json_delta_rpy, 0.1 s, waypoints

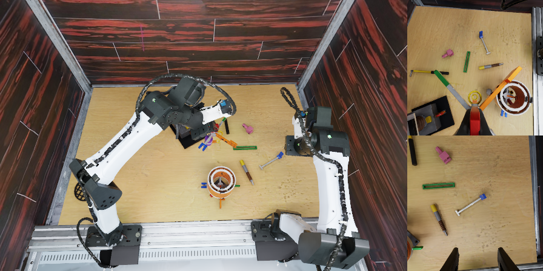R 243 -342 234, 40 -5 -91, -7 -100 2, 41. L 278 -66 315, 14 -65 -75, -99 -15 -5, 8. Camera -108 -8 936, 50 -3 -86, -3 -100 1

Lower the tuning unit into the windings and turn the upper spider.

{"right": {"position": {"x": -6.5, "y": 3.2, "z": -4.7}, "rotation": {"roll": 1.2, "pitch": 1.6, "yaw": 0.3}, "grip": 0.45}, "left": {"position": {"x": -27.7, "y": -7.4, "z": 2.6}, "rotation": {"roll": -1.7, "pitch": 0.5, "yaw": -7.7}, "grip": 0.00}}
